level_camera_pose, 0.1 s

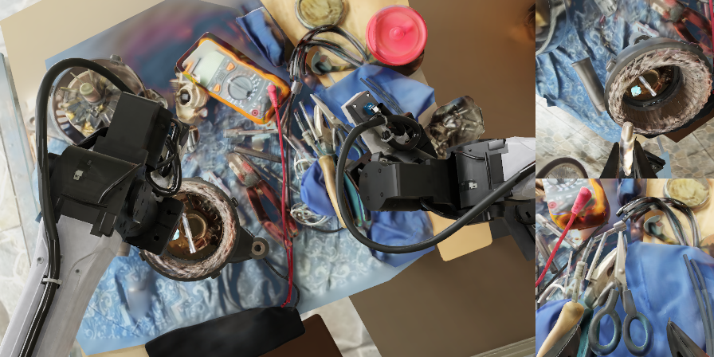R 134 982 213, -42 77 48, 75 0 66, 73. L -149 873 94, 2 100 -2, 91 -2 -41, 11. Camera 1036, 0 99 17, 100 0 0
R534746303458577548575500566073 L463718274502600498591498459011

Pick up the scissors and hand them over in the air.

R534746303458577547575499567073 L471719275500600500589500455004
